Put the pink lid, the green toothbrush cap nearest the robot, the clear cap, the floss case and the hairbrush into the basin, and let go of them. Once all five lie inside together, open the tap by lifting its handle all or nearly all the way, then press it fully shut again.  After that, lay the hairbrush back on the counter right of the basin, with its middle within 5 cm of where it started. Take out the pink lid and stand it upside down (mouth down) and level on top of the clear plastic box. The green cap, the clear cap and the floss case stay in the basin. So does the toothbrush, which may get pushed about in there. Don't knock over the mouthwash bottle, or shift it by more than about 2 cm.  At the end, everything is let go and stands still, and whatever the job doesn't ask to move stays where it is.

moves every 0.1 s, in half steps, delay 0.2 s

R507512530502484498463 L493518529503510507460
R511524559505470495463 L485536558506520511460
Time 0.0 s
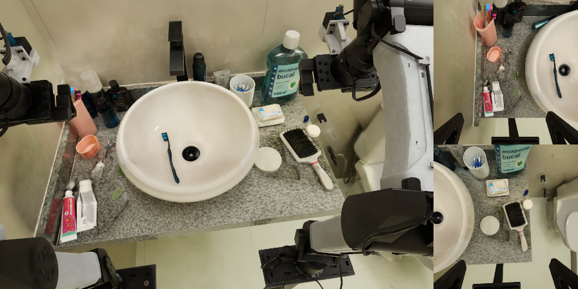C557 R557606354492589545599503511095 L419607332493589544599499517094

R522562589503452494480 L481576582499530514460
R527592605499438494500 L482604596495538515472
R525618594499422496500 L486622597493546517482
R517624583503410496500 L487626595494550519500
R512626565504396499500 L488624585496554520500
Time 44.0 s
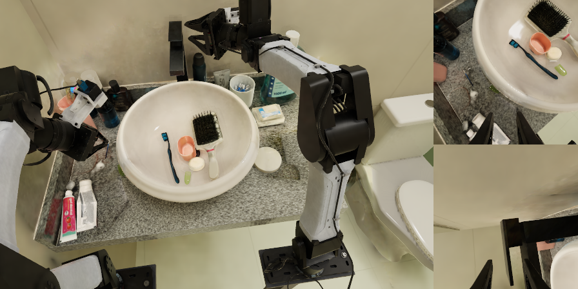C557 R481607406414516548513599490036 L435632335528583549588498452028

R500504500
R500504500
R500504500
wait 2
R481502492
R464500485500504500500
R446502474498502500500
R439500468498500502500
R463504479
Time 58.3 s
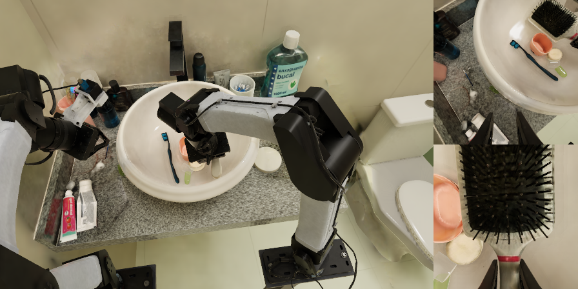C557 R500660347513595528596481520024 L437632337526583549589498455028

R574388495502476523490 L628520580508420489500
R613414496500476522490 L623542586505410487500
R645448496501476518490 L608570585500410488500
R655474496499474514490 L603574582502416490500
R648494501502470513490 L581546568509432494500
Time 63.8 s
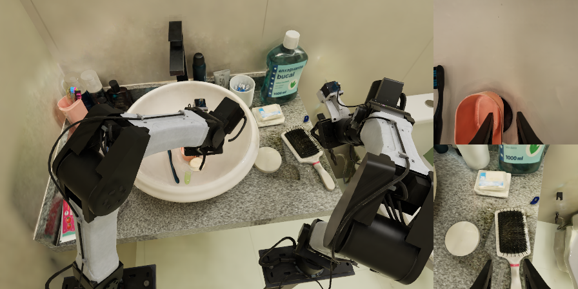C557 R569649360473576559593505536036 L486671360475583551597517520028

R500496502
hold
hold
hold
R502498500500500500540 L500500500498500500472
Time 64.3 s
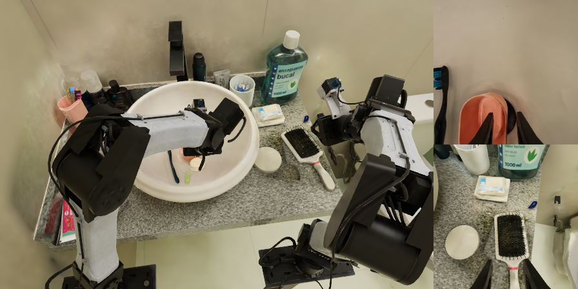C557 R568647361473575560593505536036 L485671360474582551596518521028

R502498500500500500540 L500500500498500500472
R500500498500500500531 L500500500498500500490
R500502498500500500511
R501504496500500500505
R501504496
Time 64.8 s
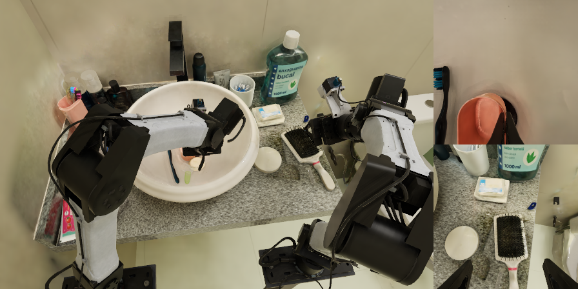C557 R569646362473575561593504536083 L484671360473582551596518522003

R498504498
R498506498 L504498501
R479504484475518524500 L513474505502506488497
R458500472453534546500 L523448510506510479497
R435486476433546567500 L549402509519520453497
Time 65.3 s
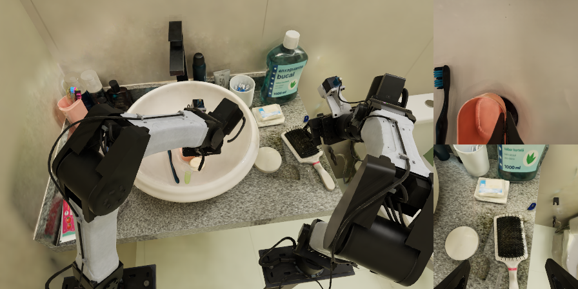C557 R568646362473575561593505535085 L484671360473582551596518521003

R424478484423552577500 L574358506533530429497
R416480482415556584500 L596318495549538409497
R413480476411558587500 L610302490557544399497
R416476470406556588500 L622304490557548401497
R420470471406556588500 L628306489556550407497
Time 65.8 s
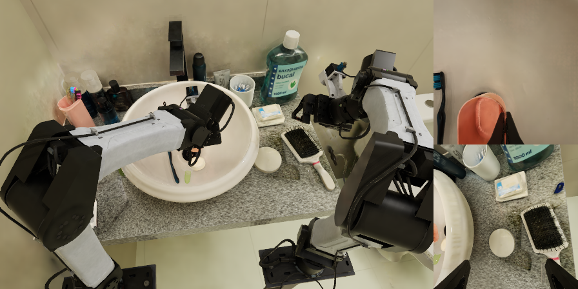C557 R558640362456579544588547504085 L492653359505578563598484512003

R424466472406554590500 L625324486550550418497
R424462472406554590500 L616340479546550425497
R425456476404552590500 L584384475535542443497
R426448480404552590500 L560418474528536456497
R418438479411544583500 L537436478522524469497
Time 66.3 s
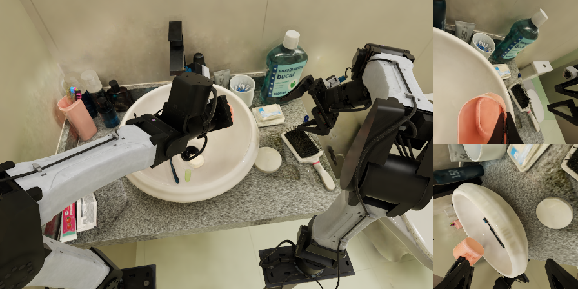C557 R545635360429565527548572450085 L509627359552546572579442481003

R411428473417538574500 L524442482518518477497
R416434468432524559500 L519440485517512483497
R428442462445516545500 L515446486517510485497
R456462472464510530500 L510450488517508487497
R477482480474506518500 L510450488515508486497
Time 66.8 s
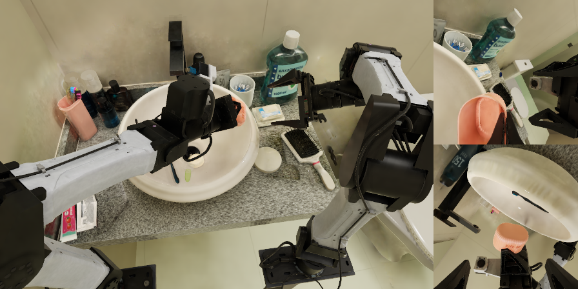C557 R530624357411541522504554416085 L515625357563538568570434472003

R490498488482504511500 L508456489514506488497
R492504490484502507500 L505468495510504492497
R492504490487500506500 L503486496505502497497
R494504489489500504500
R494504489491500502500 L500506500
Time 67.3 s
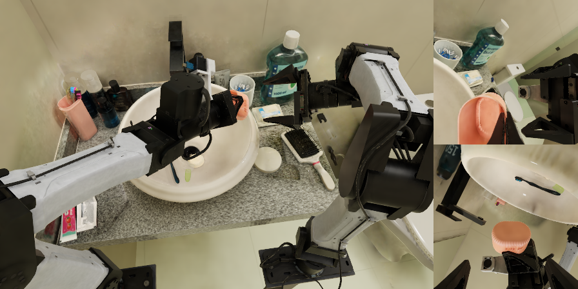C557 R527619356409535522496546411085 L515618356567529569565432465003

R496504491491500502500 L500506500
R495502493 L500506500
R499498496 L500506500
L500506500
L500506500
